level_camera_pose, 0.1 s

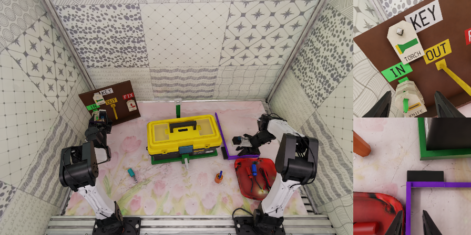R 307 830 427, -54 84 -6, -8 2 100, 28. L -422 722 586, -26 0 96, 87 43 24, 60. Camera 895, -2 78 62, 100 2 0
R577708357446584494492502600028 L395681396474500596587543524060

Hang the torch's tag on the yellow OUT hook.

L394676400465504594592522533060
